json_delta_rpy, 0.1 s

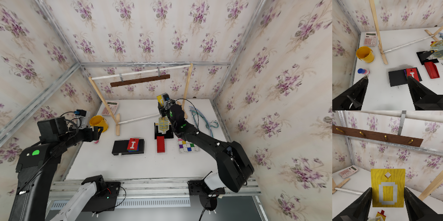R 428 -57 301, 93 37 -6, 38 -91 14, 63. L 245 314 292, 76 -7 -64, -9 -100 0, 82. Camera -56 -60 791, 64 -2 -77, -2 -100 1

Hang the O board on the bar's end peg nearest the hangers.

{"right": {"position": {"x": 4.5, "y": 0.0, "z": -0.4}, "rotation": {"roll": 0.2, "pitch": 0.1, "yaw": -0.2}, "grip": 0.58}}
